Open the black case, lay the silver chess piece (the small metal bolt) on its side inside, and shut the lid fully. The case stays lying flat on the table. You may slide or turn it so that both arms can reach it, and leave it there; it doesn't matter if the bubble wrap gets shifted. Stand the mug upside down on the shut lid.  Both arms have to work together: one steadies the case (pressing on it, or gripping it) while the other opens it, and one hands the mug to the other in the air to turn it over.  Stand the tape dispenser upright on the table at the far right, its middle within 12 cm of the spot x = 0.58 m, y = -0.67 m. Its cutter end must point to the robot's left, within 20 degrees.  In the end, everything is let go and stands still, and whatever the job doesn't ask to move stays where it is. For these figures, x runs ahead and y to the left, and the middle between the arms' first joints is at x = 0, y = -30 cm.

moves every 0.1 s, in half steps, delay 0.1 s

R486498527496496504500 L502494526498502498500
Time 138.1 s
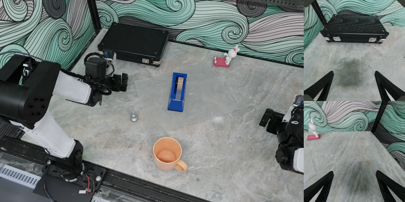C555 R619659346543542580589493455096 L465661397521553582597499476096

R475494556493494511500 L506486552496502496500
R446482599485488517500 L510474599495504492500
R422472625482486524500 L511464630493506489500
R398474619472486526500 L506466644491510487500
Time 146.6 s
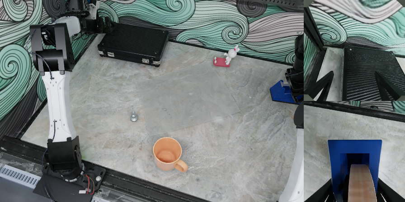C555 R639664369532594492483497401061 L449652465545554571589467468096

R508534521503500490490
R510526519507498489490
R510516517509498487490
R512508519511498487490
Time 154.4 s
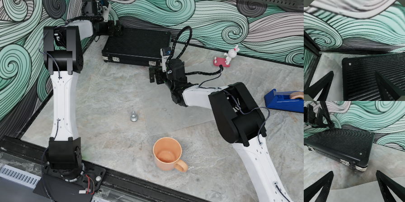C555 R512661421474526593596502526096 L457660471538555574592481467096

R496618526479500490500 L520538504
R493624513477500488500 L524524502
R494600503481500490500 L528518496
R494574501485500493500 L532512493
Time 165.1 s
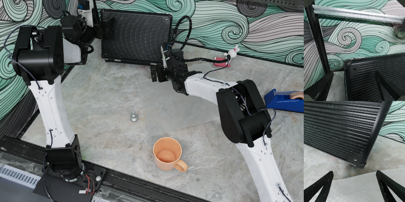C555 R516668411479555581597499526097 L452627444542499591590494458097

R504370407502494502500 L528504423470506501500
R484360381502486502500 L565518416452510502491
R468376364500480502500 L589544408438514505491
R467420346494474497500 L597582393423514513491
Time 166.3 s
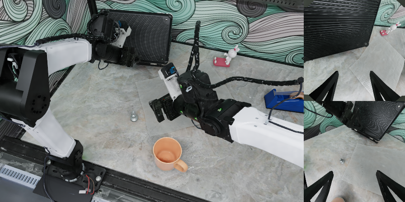C555 R513636343453559566581499559097 L484645396545576547586478454071

R548552331485468489500 L497560344433522560495
R553564339485468489500 L493556352435524564493
R557576341487468487500 L492560358433526566495
R551574367487472487500 L483562367434528572493
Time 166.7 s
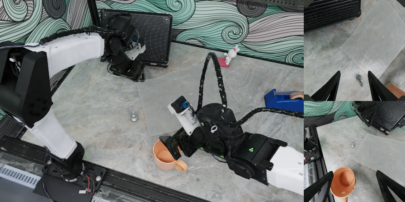C555 R520642317444562555570499572097 L489649376527594520584487447062

R543570394487478489500 L473552370436528574495
R529550439489488491500 L464532389449526567495
R519540464491494491500 L460516407459522558500
R512528481493496493500 L458508435470514543500
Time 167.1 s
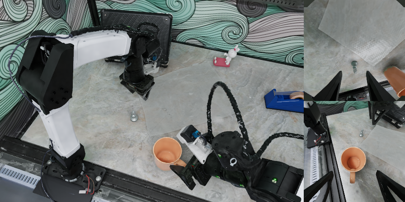C555 R524647306441564549563500577097 L490655362502600496577496437056

R511526485493498493500 L464504457478508530500
R513524487493498493500 L469506470484504521500
R511524487493498493500 L476506476487502517500
R511520489494498495500 L480506480487502515500
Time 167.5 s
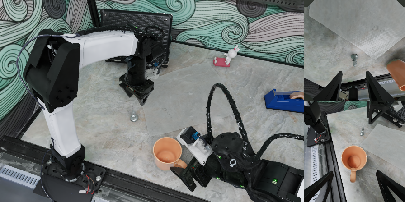C555 R524649305442566547563500578097 L488655359494599491576499435055

R507514491 L482506481489502513500
R504506496 L485506483489502511500
L489504485493502507500
L493502491496502504500
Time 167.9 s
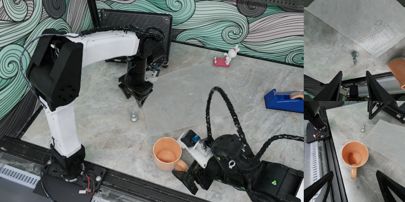C555 R525651304442568545562500578097 L486655357489599487576500435055

L498500496
hold
hold
hold
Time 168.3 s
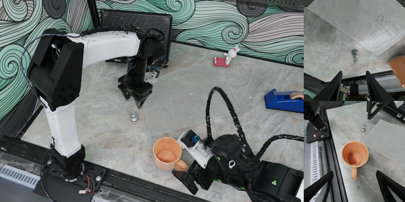C555 R525651303442568545562500579097 L485655357488598486575500434055

hold
L497520494
L495540488
L490566483
L492578483
L497578492506498496500
L504574500507498493500
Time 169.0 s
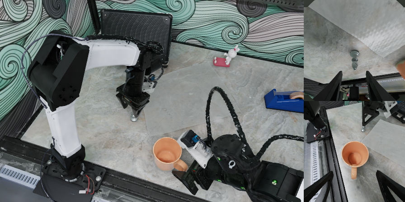C555 R525651303442568545562500579097 L482666352485597483575500434055

L511550509507498491500
L511530511507498493500
L511514511505498494500
L506508505504498496500
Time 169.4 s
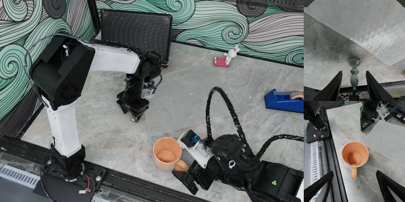C555 R525651303442568545562500579097 L483672353487598486575500434055

L502508502
L502508500
L500506498
L500504498
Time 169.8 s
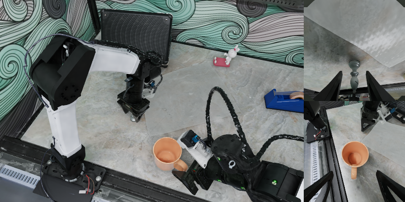C555 R525651303442568545562500579097 L483672353488598486575500434055

hold
hold
hold
hold
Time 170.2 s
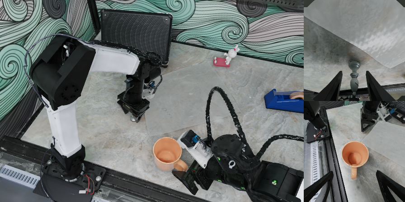C555 R525651303442568545562500579097 L483673353488598487575500434055

hold
L500498500500500500460
L500498500500500500460
L500498500500500500463
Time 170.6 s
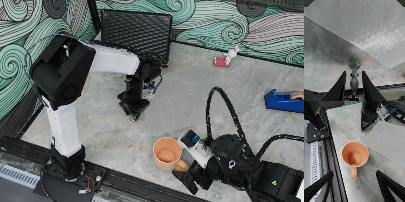C555 R525650304442568545562500579097 L483673353488598487575500434017

L500498500500500500483
L500498500500500500484
L500498500500500500484
L500498500500500500484
L500478500
L500456500
L488418501505496494490
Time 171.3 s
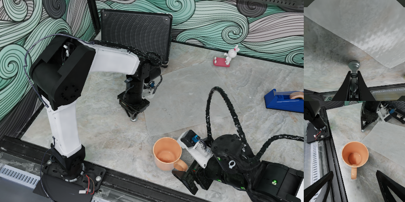C555 R525650304442568545562500579097 L482672352487598486575500434016

L478384506511492487490
L444374507526480472490
L414380509537468459490
L404414526546464454490
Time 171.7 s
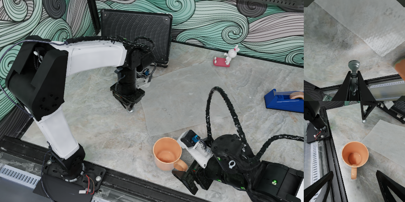C555 R525650304442568545562500579097 L476654354501600498582498443016

L418442549550466454490
L444468599559472459490
L458476642567474462490
L458476670572478468490
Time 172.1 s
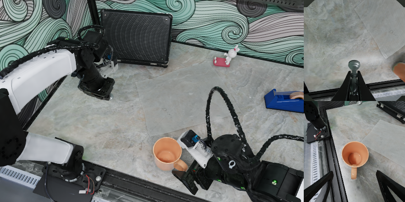C555 R525650304442568545562500579097 L460649362517596523593493464016

L456466684578480473490
L456466694575486480490
L459472700571490486490
L455482701567492490490
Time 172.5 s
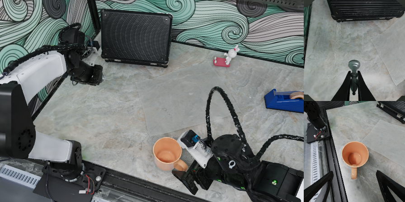C555 R525650304442568545562500579097 L451650385520584550597491476016

L447484699566492494490
L434482694568490498490
L422478691570490502490
L436466694570504502490
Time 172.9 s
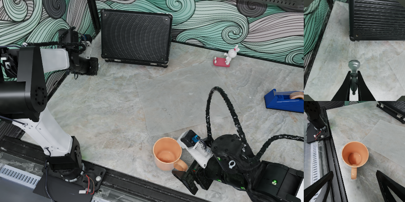C555 R525650304442568545562500579097 L441660408517574565598492484016

L455456697570520502490
L489448696566538498490
L514446687560552497490
L535450670551560492490
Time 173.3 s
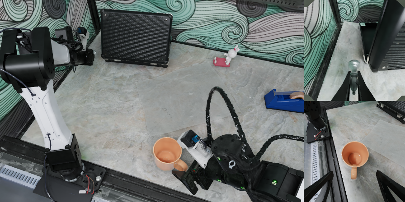C555 R525650304442568545562500579097 L435663435526559576596493473016

L545458653545562488490
L553468630539562487490
L558482612531562483490
L566494589523560484490
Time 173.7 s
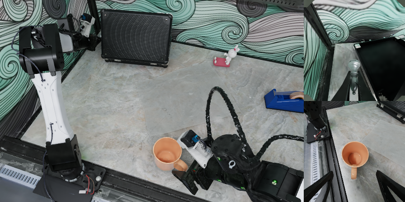C555 R525650304442568545562500579097 L441661460550543575585493448016

L575502574517558485490
L584510543507552489490
L592518522500548496490
L596526494495544506490
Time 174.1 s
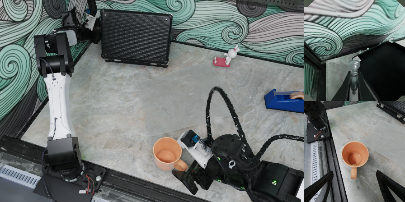C555 R525650304442568545562500579097 L448663472567537564571491431016

L588532478493538515490
L571542462492532521490
L555546459492526525490
L532538471498518520490
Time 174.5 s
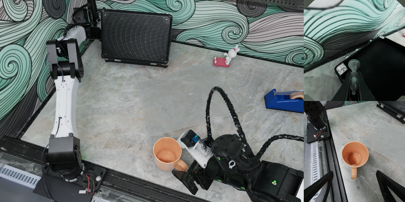C555 R525650304442568545562500579097 L461666468573546550560491421016

L517526487501512514490
L506516497505506508520
L503508506508504505520
L503506506508504503518
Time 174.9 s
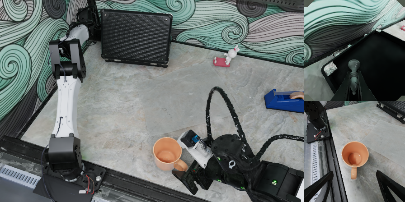C555 R525650304442568545562500579097 L463668466574550546557492418034

L499510506506502505500
L499508506504502504500
L499508506
L493498509504498496500
